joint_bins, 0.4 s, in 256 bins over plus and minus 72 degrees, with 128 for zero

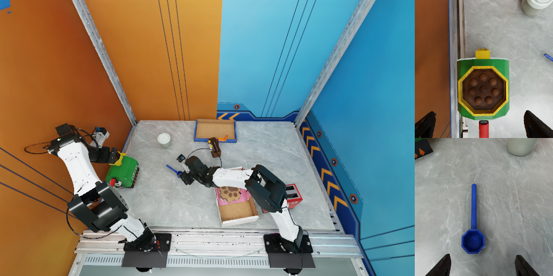R joints 57 125 82 1 3 3, 322 170 61, 47 60 -65, 79 -61 0, 66. L joints 41 92 95 -74 17 40, 296 496 240, 44 -1 -90, -3 -100 -1, 93. Camera -123 40 882, 64 1 -77, 1 -100 0

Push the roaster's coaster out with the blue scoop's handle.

129 136 134 130 128 128 180 128 128 128 128 128 128 254
